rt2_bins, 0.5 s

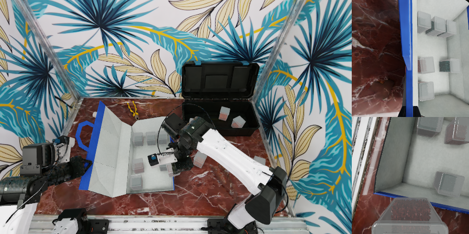R 179 -64 217, -6 29 -95, 96 29 3, 50. L 177 248 245, 59 -34 -73, 7 -88 47, 5. Camera -111 -66 884, 62 -1 -78, 0 -100 1

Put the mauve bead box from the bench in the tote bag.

0 128 173 112 122 136 109 147 128 128 128 128 128 128 255
